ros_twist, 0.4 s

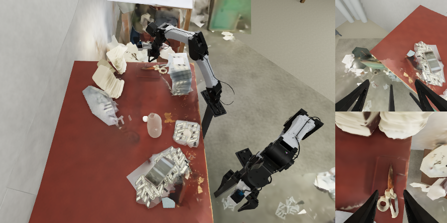R 305 -635 131, 46 -10 -88, -22 -98 0, 54. L 279 333 278, 65 24 -72, 34 -94 -1, 94. Camera 535 353 1079, -18 -49 -85, -94 35 0

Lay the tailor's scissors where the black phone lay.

right_twist: {linear: {x: 0.003, y: 0.001, z: 0.003}, angular: {x: 0.00, y: 0.00, z: 0.00}}
right_gripper: {position: 0.054}
left_twist: {linear: {x: 0.000, y: 0.000, z: 0.000}, angular: {x: 0.00, y: 0.00, z: 0.00}}
left_gripper: {position: 0.094}
